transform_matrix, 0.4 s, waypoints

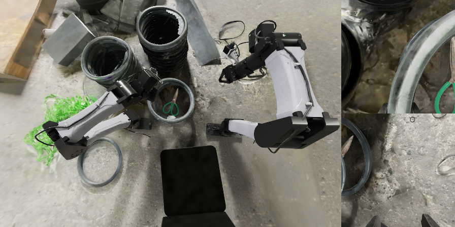R 231 -199 188, 9 29 -95, 49 -84 -21, 47. L 170 162 117, 46 -10 -88, -28 -96 -4, 23. Camera -72 14 717, 20 6 -98, 9 -100 -4
right matrix: 0.864 0.494 0.092 0.231 0.452 -0.844 0.291 -0.199 0.221 -0.210 -0.952 0.188; gripper: 0.047
left matrix: 0.845 -0.279 0.456 0.170 -0.265 -0.959 -0.096 0.162 0.465 -0.040 -0.885 0.117; gripper: 0.023

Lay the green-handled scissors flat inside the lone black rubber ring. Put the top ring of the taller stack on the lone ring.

right matrix: 0.863 0.496 0.092 0.231 0.452 -0.841 0.296 -0.198 0.224 -0.214 -0.951 0.189; gripper: 0.048
left matrix: 0.811 -0.245 0.531 0.196 -0.211 -0.970 -0.125 0.152 0.545 -0.010 -0.838 0.065; gripper: 0.000
